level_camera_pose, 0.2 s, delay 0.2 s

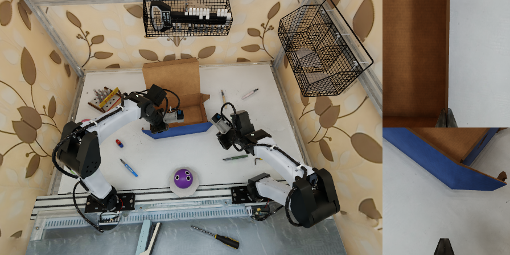R 116 806 396, -46 78 43, 68 0 73, 0. L -118 790 426, 32 94 8, 16 3 -99, 2. Camera 889, -1 88 48, 100 1 0
R529701349454578543568500573000 L470697356532594508516503401002

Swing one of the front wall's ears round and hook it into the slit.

R527694359452577543567500574001 L470697356532594508516503401000
